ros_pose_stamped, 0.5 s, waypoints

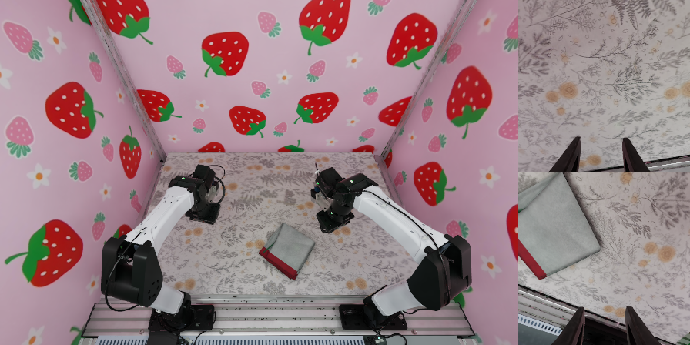R 243 -180 167, 6 3 -100, 46 -89 0, 36. L 285 235 147, 15 -4 -99, -23 -97 0, 38. Camera -127 52 896, 64 0 -77, 0 -100 -1
right_pose: {position: {x: 0.2428, y: -0.1796, z: 0.1669}, orientation: {x: -0.971, y: -0.236, z: -0.034, w: 0.007}}
right_gripper: {position: 0.0364}
left_pose: {position: {x: 0.2854, y: 0.2353, z: 0.1467}, orientation: {x: 0.990, y: -0.117, z: 0.078, w: 0.011}}
left_gripper: {position: 0.0378}

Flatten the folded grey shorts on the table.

finished: true
